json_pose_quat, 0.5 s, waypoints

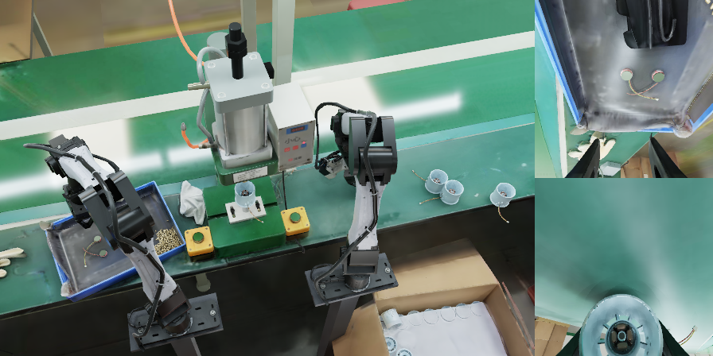R 280 -364 29, -20 -37 -91, 90 -44 -2, 51. L 292 414 122, -8 23 -97, -95 -31 0, 41. Camera -453 118 1215, 56 -14 -82, -25 -97 0
{"right": {"position": [0.280, -0.364, 0.029], "rotation": [0.107, 0.828, 0.517, -0.189], "gripper": 0.051}, "left": {"position": [0.292, 0.414, 0.122], "rotation": [0.072, -0.802, 0.584, 0.101], "gripper": 0.041}}

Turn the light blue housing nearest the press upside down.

{"right": {"position": [0.280, -0.365, 0.026], "rotation": [0.106, 0.827, 0.518, -0.189], "gripper": 0.084}, "left": {"gripper": 0.042}}
